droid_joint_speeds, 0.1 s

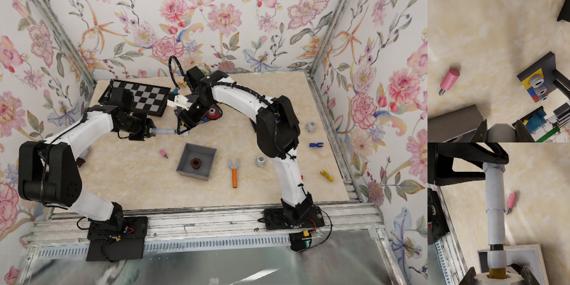R joints 39 122 109 -60 -37 -8, 304 69 157, -19 61 -77, 73 -44 -53, 41. L joints -10 88 59 -37 19 -90, 334 190 115, 33 -38 -86, 90 -15 41, 27. Camera -183 -39 834, 53 0 -85, -5 -100 -3

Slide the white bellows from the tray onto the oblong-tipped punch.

[0.02, 0.06, 0.08, -0.01, 0.03, 0.01, 1.00, 0.00, 0.00, 0.00, 0.00, 0.00, 0.00, 1.00]
